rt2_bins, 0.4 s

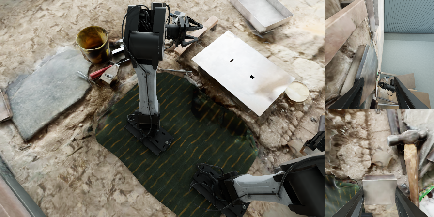R 287 -326 88, 17 3 -98, -6 -100 -5, 60. L 416 264 129, 71 -69 -14, 12 -9 99, 64. Camera -118 0 688, 29 25 -92, 65 -76 0

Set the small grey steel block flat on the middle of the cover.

0 128 128 128 128 128 128 204 128 128 128 128 128 128 82
